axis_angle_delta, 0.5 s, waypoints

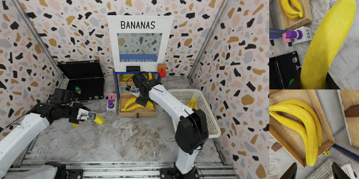R 392 -129 164, 43 -4 -90, 80 -45 40, 64. L 279 193 174, 38 -42 -83, -86 16 -48, 33. Camera -60 -57 795, 64 -2 -77, -1 -100 1

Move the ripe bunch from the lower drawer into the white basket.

right position: 0.4 -0.3 -1.0; rotation: -0.26 0.69 0.67 1.8; gripper: 6.4
left position: 0.0 0.0 0.0; rotation: 0.29 -0.76 -0.58 0.1; gripper: 0.0
